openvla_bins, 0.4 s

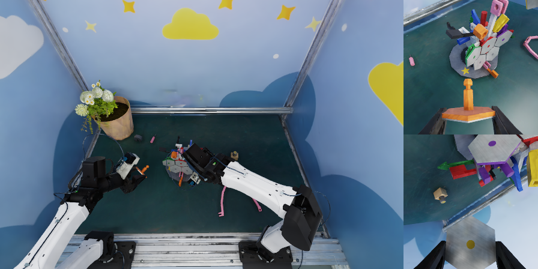R 37 96 794, 12 -15 98, -75 -66 -1, 54. L -255 157 783, 57 -11 81, 73 53 -44, 53. Camera 889, 0 -63 -77

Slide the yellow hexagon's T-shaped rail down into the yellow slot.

84 128 115 145 149 67 35 128 128 128 128 128 128 32
